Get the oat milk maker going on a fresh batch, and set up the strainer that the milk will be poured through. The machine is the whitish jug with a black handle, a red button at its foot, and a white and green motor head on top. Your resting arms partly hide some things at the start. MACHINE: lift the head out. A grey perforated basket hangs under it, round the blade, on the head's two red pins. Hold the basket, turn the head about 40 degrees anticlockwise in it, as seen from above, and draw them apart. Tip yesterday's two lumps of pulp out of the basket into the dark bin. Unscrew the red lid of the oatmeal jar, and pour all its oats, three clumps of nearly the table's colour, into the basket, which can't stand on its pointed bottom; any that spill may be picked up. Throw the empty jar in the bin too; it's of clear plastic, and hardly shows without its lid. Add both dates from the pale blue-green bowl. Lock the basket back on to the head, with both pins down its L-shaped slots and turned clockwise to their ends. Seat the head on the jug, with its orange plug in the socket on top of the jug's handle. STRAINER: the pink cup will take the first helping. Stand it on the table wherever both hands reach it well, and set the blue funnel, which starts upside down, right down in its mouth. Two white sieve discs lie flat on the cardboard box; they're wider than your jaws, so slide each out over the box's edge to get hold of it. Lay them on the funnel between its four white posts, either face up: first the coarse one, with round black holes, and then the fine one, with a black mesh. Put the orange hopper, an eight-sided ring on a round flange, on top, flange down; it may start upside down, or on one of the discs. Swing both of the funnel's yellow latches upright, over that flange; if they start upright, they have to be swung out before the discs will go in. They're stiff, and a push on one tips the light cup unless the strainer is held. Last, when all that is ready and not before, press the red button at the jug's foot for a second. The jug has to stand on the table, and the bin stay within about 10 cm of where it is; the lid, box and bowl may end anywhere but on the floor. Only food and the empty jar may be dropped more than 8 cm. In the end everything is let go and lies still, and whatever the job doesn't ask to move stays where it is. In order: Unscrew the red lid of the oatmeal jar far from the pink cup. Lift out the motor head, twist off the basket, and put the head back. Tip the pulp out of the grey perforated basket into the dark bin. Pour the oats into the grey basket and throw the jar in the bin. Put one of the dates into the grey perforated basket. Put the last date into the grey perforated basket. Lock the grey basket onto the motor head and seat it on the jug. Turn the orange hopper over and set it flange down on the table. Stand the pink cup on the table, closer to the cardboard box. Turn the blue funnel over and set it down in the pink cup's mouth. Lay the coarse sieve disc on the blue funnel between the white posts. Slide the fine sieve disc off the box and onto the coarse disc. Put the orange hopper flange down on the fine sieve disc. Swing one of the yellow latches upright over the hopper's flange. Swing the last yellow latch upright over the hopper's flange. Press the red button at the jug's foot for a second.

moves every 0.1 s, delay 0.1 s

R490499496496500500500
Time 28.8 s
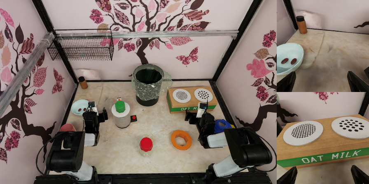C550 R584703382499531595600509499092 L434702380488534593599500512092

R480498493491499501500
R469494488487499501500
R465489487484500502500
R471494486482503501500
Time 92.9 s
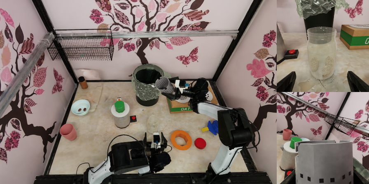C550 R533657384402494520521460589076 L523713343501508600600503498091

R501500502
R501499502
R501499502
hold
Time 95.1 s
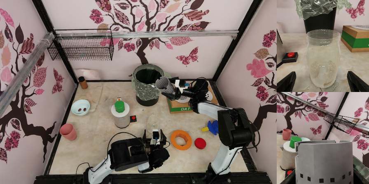C550 R533658384403494522522461589076 L523713349501508600600503499091

L505509517
L505508516
L504509515
L503508513
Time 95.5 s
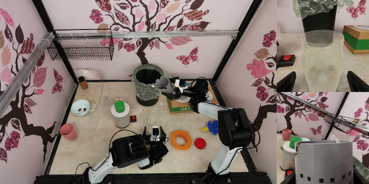C550 R533658384403494522522461589076 L523713354501508600600503498091

L503508512
L502508512
L502509513
L501509511
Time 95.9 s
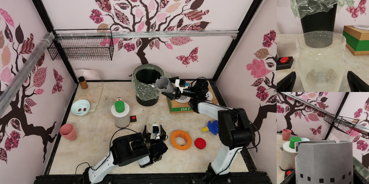C550 R533657384403494522522461589076 L523714356502508600600503498091

L501509508
L502508505
L502507504
L502507504
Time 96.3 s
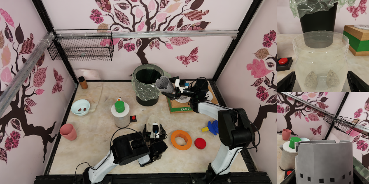C550 R533657384403494522522461589076 L523714358502508600600503498091

L502507504
L501506504
L500503503
L500501501
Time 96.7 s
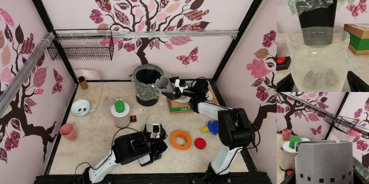C550 R533657384403494522522461589076 L524716358502509600600503498091

hold
hold
hold
R499505493497500500490 L500500500500500501460
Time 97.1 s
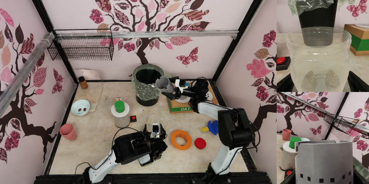C550 R533657384403494522522461589076 L524716359502508600600503498091

R499510487494500499490 L500500500500499501460
R498520476487499498490 L500500500500499500460
R497531467481498497490 L499500500500499500460
R497532474482498498490 L499500499500499500460
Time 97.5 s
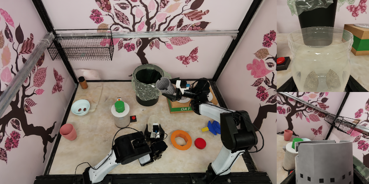C550 R534657380402495522522463590076 L524716359502508600600503498074

R496535473480498497490
R494538470478498497490
R495535471480498497490
R495535468479498497490 L498494497500500501490
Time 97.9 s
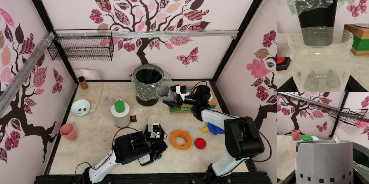C550 R533663372402501521520477595076 L524716359502508600600503498074

R495536468478498497490 L497488494
R496535471479498497490 L497486494
R496532475481498498490 L490475490500500504490
R497529478482498498490 L486463488500500506490
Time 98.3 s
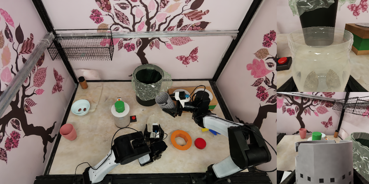C550 R533668363402506519518490598076 L523715358501509600600505498074

R497525483485498498490 L478454487500501510490
R496520487488498499490 L473453489500501513490
R497516491491499499490 L476466492500501513490
R497515492492499499490 L475472493499502516490
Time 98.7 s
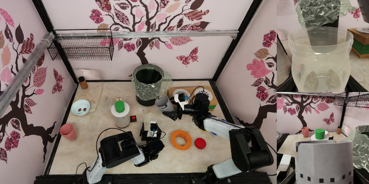C550 R533670361402508519519497598076 L516703355501509600599513498074

R498514492493499499490 L473473495499502520490
R497514492493498500490 L473473497499502518490
R498512494494498500490 L474466500500503519490
R498508497496499500490 L475465500500504522490
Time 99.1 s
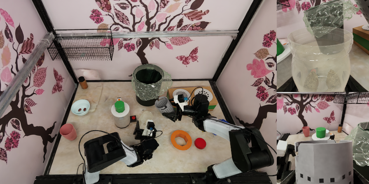C550 R532672359402510518518501598076 L508696353499510600596530498074

R499504499 L480473500499504519490
R499504499 L483471502500504521490
R500504500 L485471504499505525490
R500503500 L485468507499506529490
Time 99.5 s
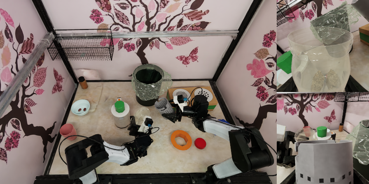C550 R532673359402510518518503598076 L502686354499509600589546497074

R500502500 L487464509500506529490
L491467511500507530490
L496468514500508530490
L499466516500508529490
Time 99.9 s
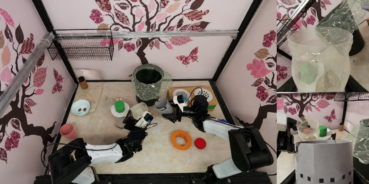C550 R532674359402510518518504598076 L496678357498510599572569494074

L500463516501509528490
L501463516501509528490
L500464515501509528490
L502465514501509526490
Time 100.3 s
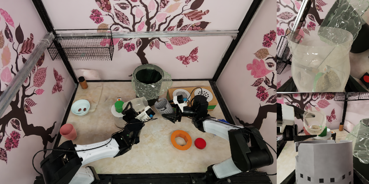C550 R532674359402510518518504598076 L494670363499511599549587490074

L504467512501509525490
L509472509502509520490
L514476506502508516490
L517482502503506510490
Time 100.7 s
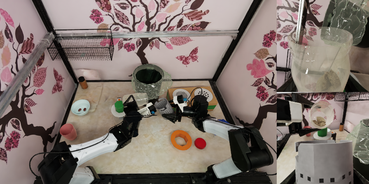C550 R532674359402510517518504598076 L494664367502513599525596487074

L519487501503505506490
L519492499502504503490
L517491498502503500490
L513486498503503497490
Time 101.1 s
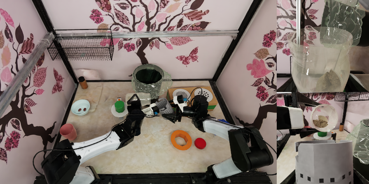C550 R532674359402510517518504598076 L498664368504515599514598485074

L510485499504501496490
L509487499504501496490
L511488498504501496490
L512486498504501495490
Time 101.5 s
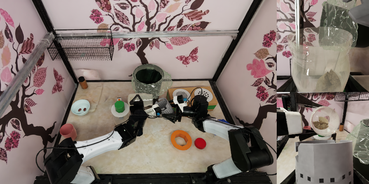C550 R532674359402510517518504598076 L501665368505515599512598484074

L509483499505501494490
L508481499505501493490
L507481499505502493490
L507481499504502493490
